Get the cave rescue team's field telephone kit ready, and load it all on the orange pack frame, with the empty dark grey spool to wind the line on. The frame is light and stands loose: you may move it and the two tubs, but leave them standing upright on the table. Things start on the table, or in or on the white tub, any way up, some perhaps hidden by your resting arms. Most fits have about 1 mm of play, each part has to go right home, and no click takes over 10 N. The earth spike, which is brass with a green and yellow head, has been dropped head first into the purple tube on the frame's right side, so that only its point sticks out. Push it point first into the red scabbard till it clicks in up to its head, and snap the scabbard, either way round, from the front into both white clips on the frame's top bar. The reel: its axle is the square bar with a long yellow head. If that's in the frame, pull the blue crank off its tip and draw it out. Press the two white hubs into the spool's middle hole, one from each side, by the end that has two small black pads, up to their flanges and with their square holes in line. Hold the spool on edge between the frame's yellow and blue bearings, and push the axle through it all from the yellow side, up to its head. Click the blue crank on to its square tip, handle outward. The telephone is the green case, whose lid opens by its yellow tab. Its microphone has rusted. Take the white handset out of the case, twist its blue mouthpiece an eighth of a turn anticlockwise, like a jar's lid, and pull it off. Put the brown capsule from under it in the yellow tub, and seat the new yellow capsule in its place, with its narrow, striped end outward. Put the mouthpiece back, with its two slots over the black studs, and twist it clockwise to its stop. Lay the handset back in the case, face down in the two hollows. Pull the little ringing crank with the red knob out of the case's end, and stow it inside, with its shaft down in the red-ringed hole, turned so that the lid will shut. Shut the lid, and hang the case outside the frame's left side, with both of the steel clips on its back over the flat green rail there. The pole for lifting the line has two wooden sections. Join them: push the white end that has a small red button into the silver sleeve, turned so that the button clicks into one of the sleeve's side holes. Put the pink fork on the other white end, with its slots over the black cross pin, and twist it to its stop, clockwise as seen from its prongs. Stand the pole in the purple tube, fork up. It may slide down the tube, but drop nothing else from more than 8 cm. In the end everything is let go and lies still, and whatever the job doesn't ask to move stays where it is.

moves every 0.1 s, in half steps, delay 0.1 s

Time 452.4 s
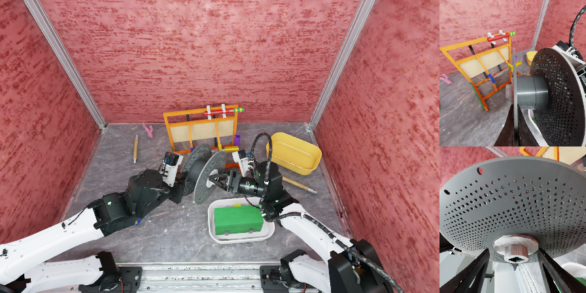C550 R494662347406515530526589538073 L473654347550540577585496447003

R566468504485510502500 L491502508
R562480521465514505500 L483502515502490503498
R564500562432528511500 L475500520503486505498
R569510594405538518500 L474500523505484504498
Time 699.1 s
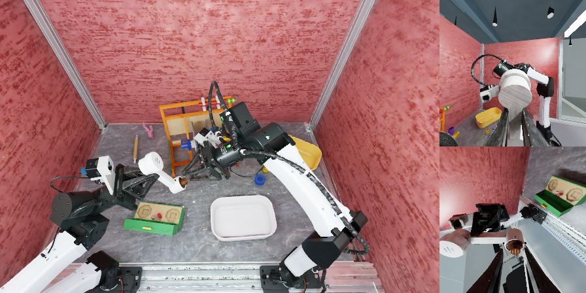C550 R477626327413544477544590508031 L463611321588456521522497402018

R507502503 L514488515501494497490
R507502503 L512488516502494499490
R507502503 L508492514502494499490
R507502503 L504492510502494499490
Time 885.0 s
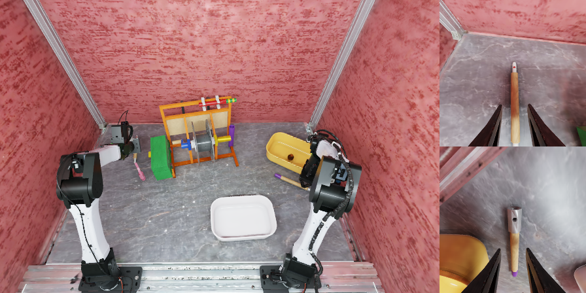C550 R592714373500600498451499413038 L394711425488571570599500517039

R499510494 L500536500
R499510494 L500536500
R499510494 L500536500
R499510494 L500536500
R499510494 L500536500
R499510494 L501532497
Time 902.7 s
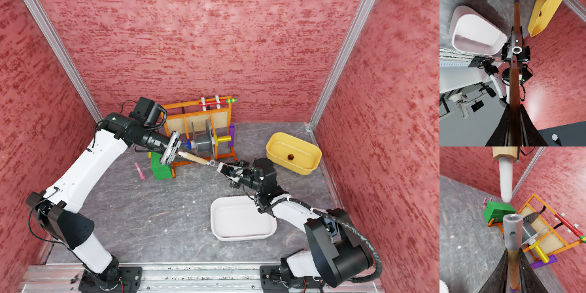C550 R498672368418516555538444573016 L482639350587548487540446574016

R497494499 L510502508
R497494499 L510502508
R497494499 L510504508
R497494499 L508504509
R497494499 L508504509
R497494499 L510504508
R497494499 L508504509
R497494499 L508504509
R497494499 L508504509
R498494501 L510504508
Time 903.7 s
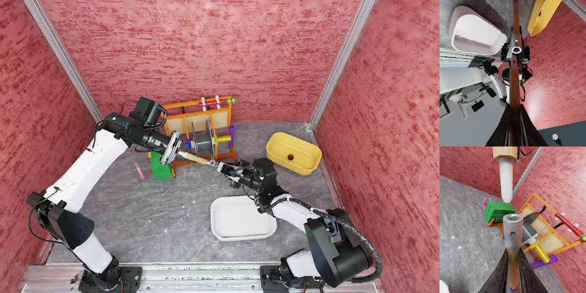C550 R498672368418516555539445574016 L482638350587547487540445573016

R497494499501498502490 L511506510503504498490
R496494498 L513508511
R496494498501498502490 L513508511
R495494496 L512506509
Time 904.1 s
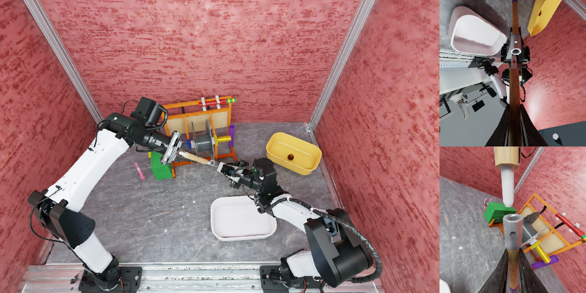C550 R498672368418516555539446574016 L483639351587547487541445573016

R496494498 L510504508
R496494498 L507504507
R497494499 L507504507
R497494499 L506504506
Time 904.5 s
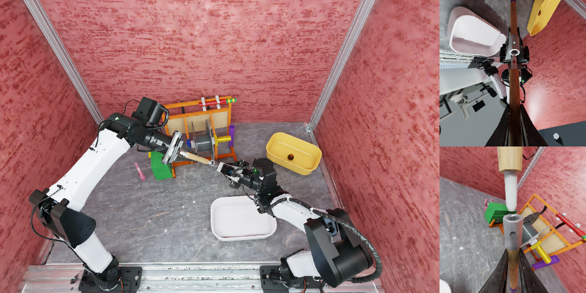C550 R497672367418516554539446575016 L483639351587547487541444572016

R497494499 L506504506
R497494499 L506504506
R497494499 L506504506
R497494499 L506504506
R499494498 L506504506
R500494500 L505504504
R500494500
R500494500
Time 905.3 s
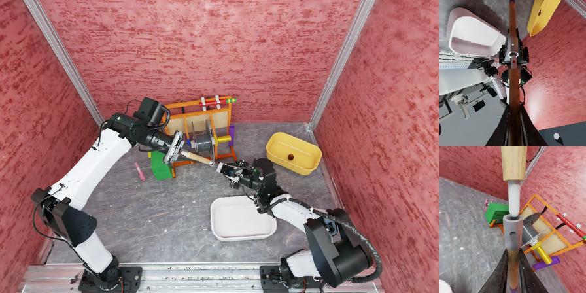C550 R497672367417516554538446575016 L484640352587547486541444572016

R500494500
R500494500
R500496500 L502506503498500501490
R501496502501500502490 L503514505497500502490
L505518509
R498496501 L506520510497500502490
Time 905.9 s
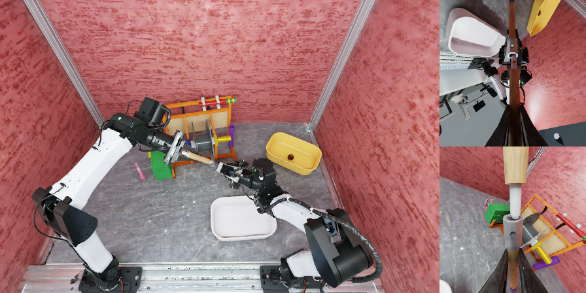C550 R497672367417516554538446575016 L484641352587547486541444572016

R498492501 L507520512
R497490499502500503490 L508520514498500504490
R497486499 L508522514
R496484500503498505490 L508522514
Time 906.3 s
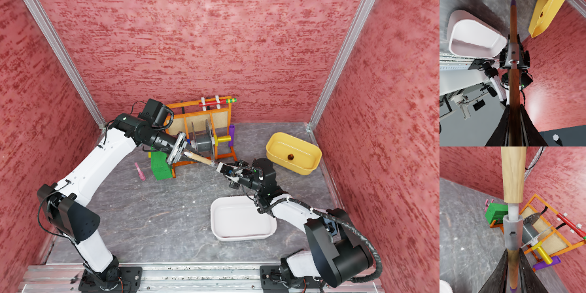C550 R497672367417516554539447575016 L486644353587547485542446573016

R494480499506498506490 L506518513
R494476499508496505490 L507522515499498506490
R493474497510496505490 L508528516499498506490
R492472495510496505490 L508528516500498507490
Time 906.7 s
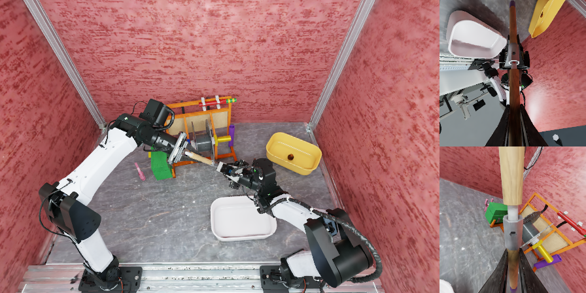C550 R497672367418517554539448576016 L486644354587547485542446573016

R491468496511494507490 L508530516500498507490
R490466495511494507490 L505528516500498507490
R490466495511494507490 L503522512500498507490
R491470496510494505490 L500520512500496507490
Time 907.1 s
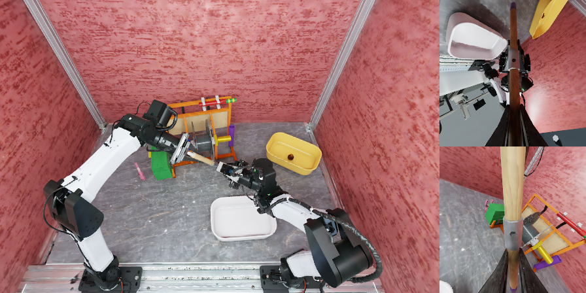C550 R497672367417516554540448576016 L487646355586548484543447573016

R492470495510494505490 L500520512500496507490
R491470496510494505490 L500520512500496507490
R491470496510494505490 L500520512500496507490
R491470496510494505490 L500520512500496507490
R491470496510494505490 L500520512500496507490
R492470495510494505490 L500520512500496507490
R492470495510496505490 L502520511500496507490
R492470495510496505490 L502518511500496507490
R491468496513494506490 L499518510500496507490
R491468496513494506490 L501516509500496507490
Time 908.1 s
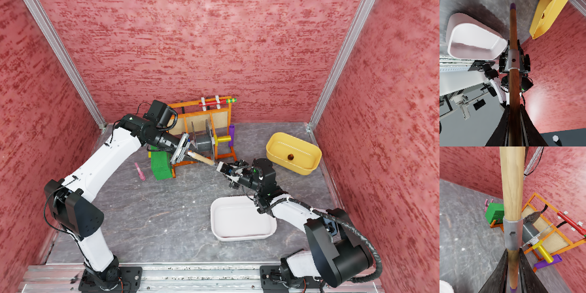C550 R497672367418517554540448576016 L487647355586548484543447573016

R490468495513494506490 L500516507500498507490
R490468495513494506490 L500516507500498507490
R490468495513494506490 L500516507500498507490
R490466495513494506490 L500514507501498506490
R490466495513494506490 L500514507501498506490
R490466495513494506490 L500514507501498506490
R490466495513494506490 L500514507501498506490
R490466495513494506490 L500514507501498506490
R490466495513494506490 L500514507501498506490
R490466495513494506490 L499512506
R491466496513494506490 L500512507
R491466496513494506490 L500512507
R492468495513494506490 L499512506
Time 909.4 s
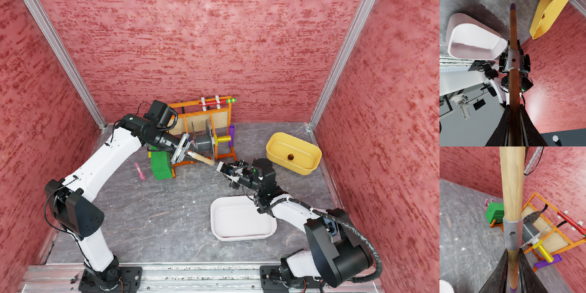C550 R497672367418517555540449576015 L487647356586548484543447573016

R492470495511494507490 L500514507
R492470495510494505490 L500514507
R492470495510494505490 L500514507500498504490
R492470495510494505490 L500514507
R492470495510494505490 L500514507499498506490
R492470495510494505490 L500514507499498506490
R492470495510494505490 L500514507499498506490
R492472495510494505490 L500516507499498506490
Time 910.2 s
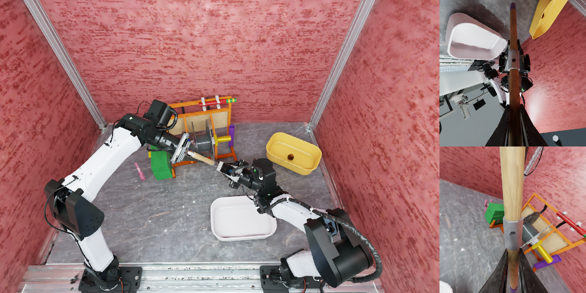C550 R497672367418516555540448576016 L487646355586548484543447573016

R492474495510494505490 L500516507499498506490
R492474495510494505490 L500516507499498506490
R492474495510494505490 L500516507499498506490
R492474495510494505490 L500516507499498506490
R492474495510494505490 L500518507499498506490
R492474495510494505490 L500518507499498506490
R492474495510494505490 L500518507499498506490
R492474495510494505490 L500518507499498506490
R492474495510494505490 L500518507499498506490
R493480497507496503490 L499508503499498503540
R496488498506498501490 L500500500500500500540
R506506506499504498490 L499496498499500498530
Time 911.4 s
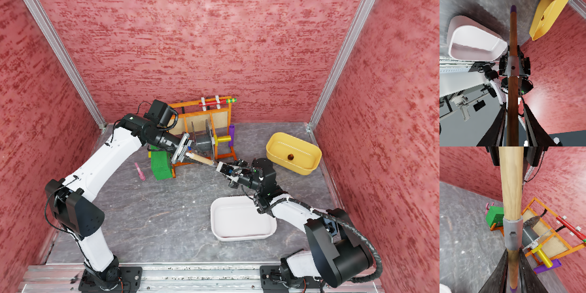C550 R494666365414509550537445575016 L488648356585550485543448573040

R532570530477522489490 L495480489501502494505
R541612543462530481490 L493470485502502492500
R541620548459534478490 L495470484502502492500
R542620549457536479490 L483458484500502493500
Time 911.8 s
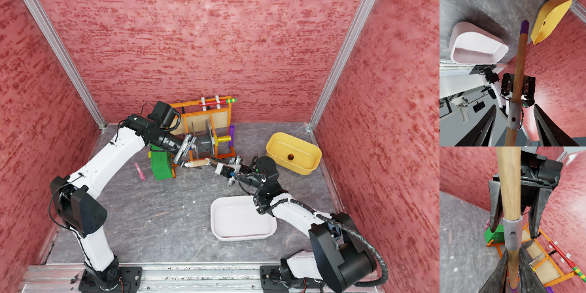C550 R491656361409498541533438571015 L488651358585551485544449574058

R541620552457536479490 L471446487500502493500
R544620553457536479490 L458430488500502493500
R543620551457536479490 L448420492501502490500
R543620551457536479490 L434434500501500494500
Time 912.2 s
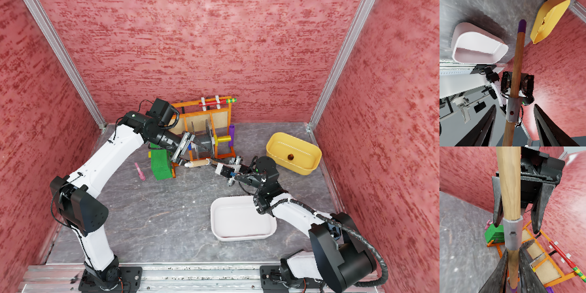C550 R491656361409498541533438571015 L486648359584552486545448573058

R541620552457536479490 L430452505502498499500
R543620551457536479490 L424488521507494507500
R543620551457536479490 L414518536511488514500
R543620551457536479490 L398540551517484525500
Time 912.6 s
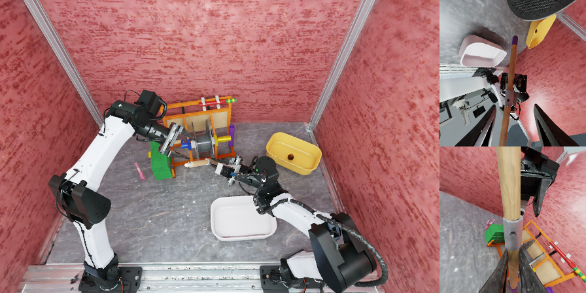C550 R491656361409498541533438571015 L476645365583556491544446572058

R541620552457536479490 L385552561522482529500
R541620552457536479490 L375560560521482534500
R539618549459536478490 L370564559521484539500
R541616548460536480490 L366560554521486539493
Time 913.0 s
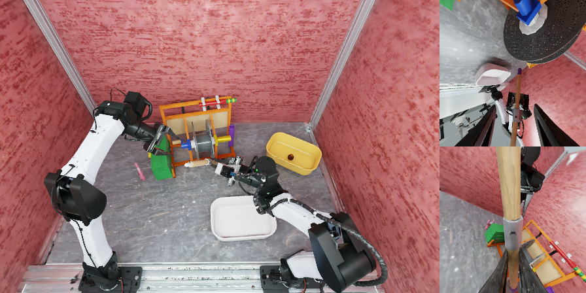C550 R491656361409498541533438571015 L459656376572569505545448572058

R541616548460534480490 L360556548521488541493
R540616546460534480490 L356556537517490543495
R540616546460534480490 L355556531516492544500
R540616546460534480490 L360570516506502552500
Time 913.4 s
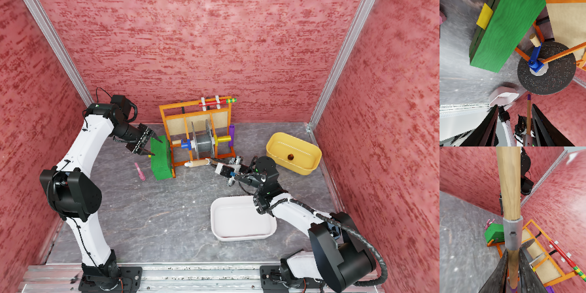C550 R491656361409499541533438571015 L438669384554583515551454572051

R540616546460534480490 L365580505500510561500
R540616546460534480490 L387590492490528567500
R538608543461532482490 L405592479481538573500
R530586533466526483490 L431572472479542565500
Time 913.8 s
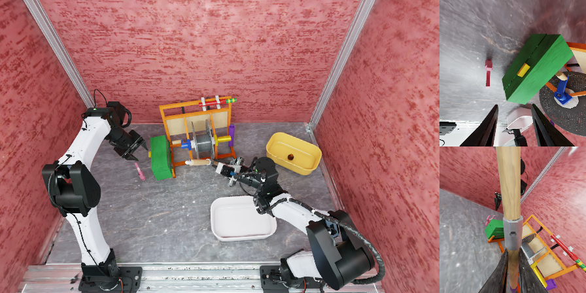C550 R493662363411503545535441573015 L419684387527596511567473569051

R522558524477522489490 L450548465478540556500
R517542520482518490490 L473516467484528535500
R515538517483516492490 L481494469490516518500
R514538515483514492490 L482482474494506509500
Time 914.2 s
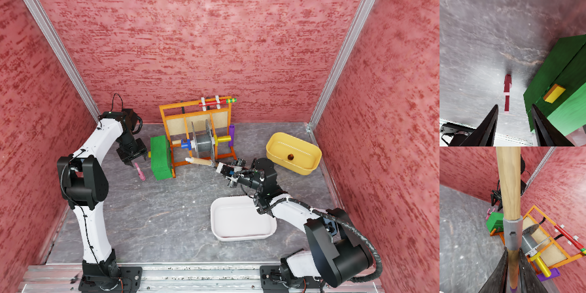C550 R494666365413508548536444575015 L414695387503600501582497557051

R514538515485514491490 L487480475495502503500
R514538515485514491490 L492480475
R514538515485514491490 L492480475
R514536515485514491490 L493480474
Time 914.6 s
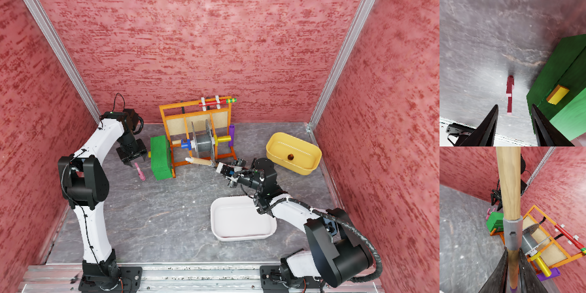C550 R494666365413508549536444575015 L413695386499600501584500555051

R514536515485514491490 L493480474494498499500
R513532513486512492490 L494480475494498499500
R512528512489512493490 L494478475
R511526510490510495490 L494478475
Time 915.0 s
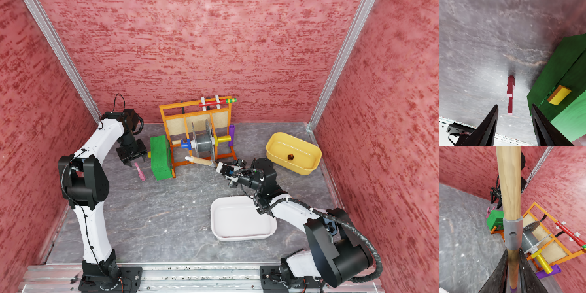C550 R495668365414510550537445575015 L412696386499600500584501554051

R511526510490510495490 L493478476
R511526510490510495490 L493478476
R511526510490510495490 L494478475495498496500
R511526510490510495490 L495478477
R511526510490510495490 L495478477
R510526508490510495490 L497478476
R509524506490508495490 L497478476
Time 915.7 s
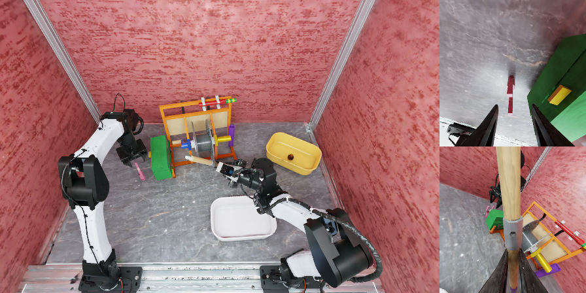C550 R495668366415511551538446575015 L412696386499600500584501554051

R505518504492506495490 L495478477
R504514502493504497490 L495478477
R504510502496502498490 L497478476
R501508502 L497478476
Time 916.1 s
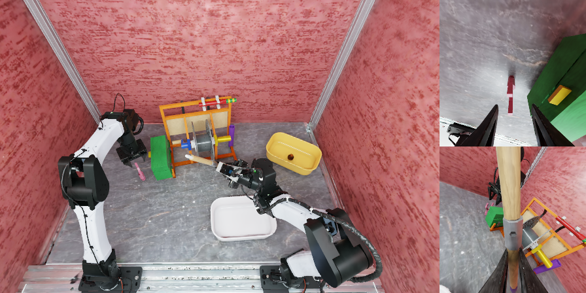C550 R496670367416513553539447575015 L412696386499600500584501554051

R501508502 L497478476
R501508502 L495478477495498496500
R503508501 L495478477
R503508501 L497478480
R503506501 L497478483
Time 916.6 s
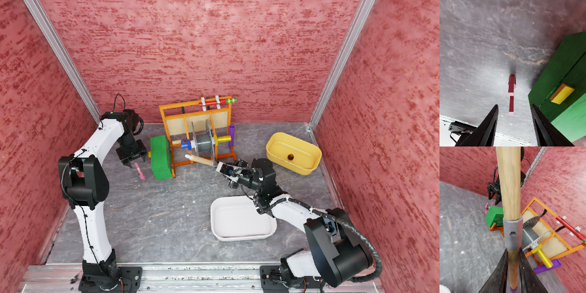C550 R496670367416513553539447575015 L412696385499600499584502554051

R501506502 L498478485
R501506502 L496478486
R501506502 L496478486
R501506502 L496478486
R503506501 L498478485
R503506501 L496478486
L497478488
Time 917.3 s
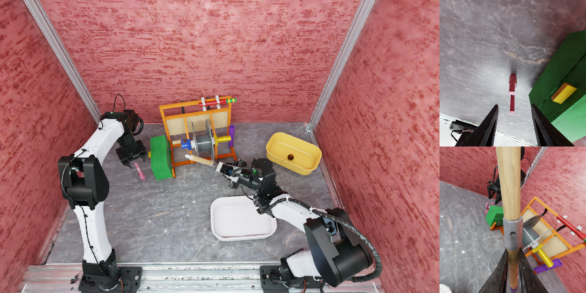C550 R496671367416514553539447576015 L412696385499600498584502554051

L498478489
L499478491
L498478492
L498478492
L498478492
L498478492
L498498492
L498518492
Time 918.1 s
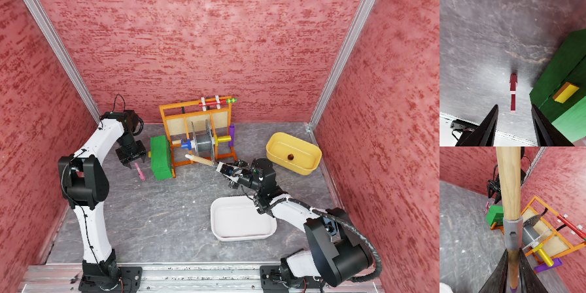C550 R496671367416515553539448576015 L412696384499600497584503554051

L499534494502500496500
L498536501507502496500
L499532510510502496500
L498532513511502495500
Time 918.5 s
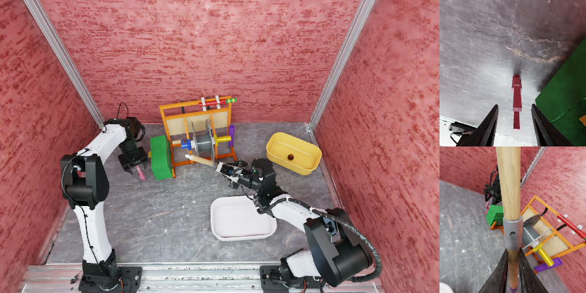C550 R496671367416515553539448576015 L412704381499600493585505553051

L499514514511500495500
L498512513510500496500
L498510513510498496500
L500508507507498496500
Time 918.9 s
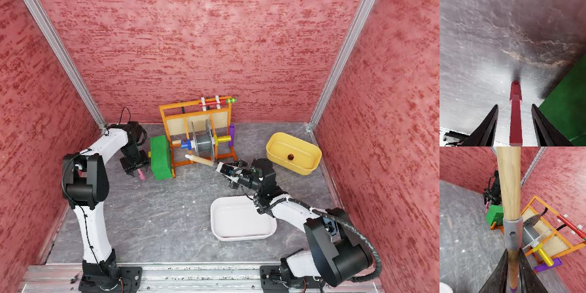C550 R496671367416515553539448576015 L412710382499600496585503552051

L498510504505498497500
L499508506505498497500
L498510504
L499512503
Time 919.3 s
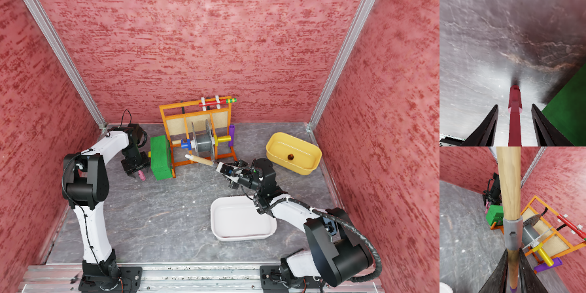C550 R496671367416515553539448576015 L412712383499600497585503552051

L498512501
L498514501
L498512501
L498508501
